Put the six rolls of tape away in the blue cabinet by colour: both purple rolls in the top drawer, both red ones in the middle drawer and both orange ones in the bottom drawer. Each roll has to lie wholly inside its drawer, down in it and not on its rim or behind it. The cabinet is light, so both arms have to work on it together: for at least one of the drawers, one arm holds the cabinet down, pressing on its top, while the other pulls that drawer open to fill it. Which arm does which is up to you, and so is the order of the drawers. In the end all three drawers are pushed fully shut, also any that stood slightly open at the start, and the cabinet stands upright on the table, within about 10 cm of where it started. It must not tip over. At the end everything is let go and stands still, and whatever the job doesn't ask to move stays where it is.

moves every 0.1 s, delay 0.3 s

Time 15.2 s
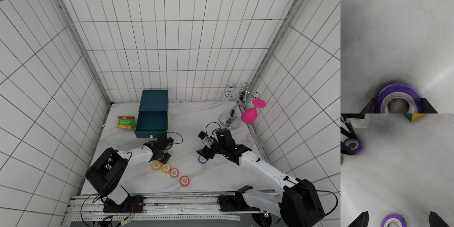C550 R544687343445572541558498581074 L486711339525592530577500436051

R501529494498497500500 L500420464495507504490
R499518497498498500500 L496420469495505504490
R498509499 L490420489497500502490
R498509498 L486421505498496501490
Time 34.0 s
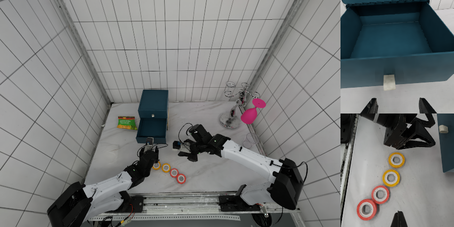C550 R510674328434575504501495600000 L469690344509542590599506487050

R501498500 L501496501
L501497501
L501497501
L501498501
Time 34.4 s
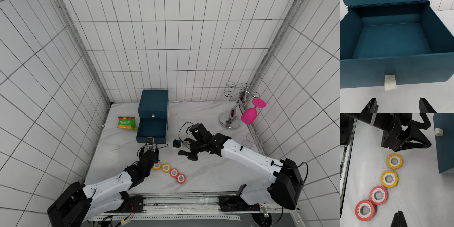C550 R510672328433574505501494600000 L469690344508542591599506488050

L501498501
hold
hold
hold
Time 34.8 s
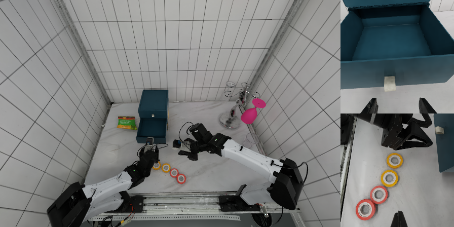C550 R510673328433574505501495600000 L469689345508541591599506488050

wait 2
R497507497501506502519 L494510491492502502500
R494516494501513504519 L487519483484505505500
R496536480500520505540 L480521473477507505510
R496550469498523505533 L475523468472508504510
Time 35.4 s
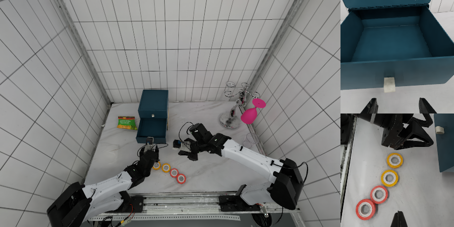C550 R510673328433574505502495600002 L469689344508541591599506488050

R496554462498519505540 L472521463469510504513
R495551464499515505530 L470521459466512504508
R498545478500511503519 L468516460467512505513
R502542489500509500506 L468512461469512504509
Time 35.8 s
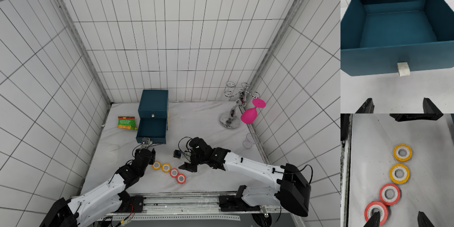C550 R511686317435575511513498599053 L462689339511554583599504485061

R501525501501507501500 L473508471476508503509
R500515504501506501500 L478505479482505501505
R498505504502504502500 L492506485488506500500
R499504502501503501500 L500507490492506500500
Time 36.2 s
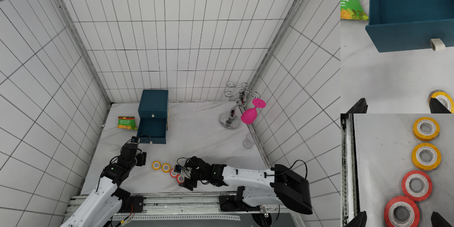C550 R513703307438577513521500598078 L447687331509574566599501485077

R501506501 L505507492495506500500
R502507500 L505505495496505499500
R502507499 L504504497497504499500
R502506498 L504503498498504499500
